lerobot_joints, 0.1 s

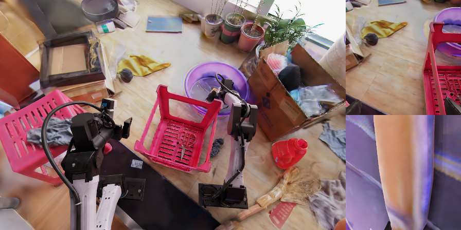R joints -1 149 107 -26 -21 34, 559 -190 29, 36 36 -86, -42 -76 -50, 25. L joints 10 42 56 -49 18 12, 244 230 383, 82 -17 -54, -20 -98 1, 91. Camera -25 16 1001, 43 1 -90, 7 -100 2
{"right_j1.pos": -1.4, "right_j2.pos": 149.0, "right_j3.pos": 107.3, "right_j4.pos": -26.4, "right_j5.pos": -21.3, "right_j6.pos": 33.8, "right_grip.pos": 27, "left_j1.pos": 9.6, "left_j2.pos": 42.0, "left_j3.pos": 56.2, "left_j4.pos": -49.4, "left_j5.pos": 18.1, "left_j6.pos": 11.8, "left_grip.pos": 99}

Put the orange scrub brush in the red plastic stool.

{"right_j1.pos": -2.2, "right_j2.pos": 146.8, "right_j3.pos": 110.8, "right_j4.pos": -29.8, "right_j5.pos": -22.3, "right_j6.pos": 33.8, "right_grip.pos": 0, "left_j1.pos": 9.6, "left_j2.pos": 42.0, "left_j3.pos": 56.2, "left_j4.pos": -49.4, "left_j5.pos": 18.1, "left_j6.pos": 11.8, "left_grip.pos": 100}
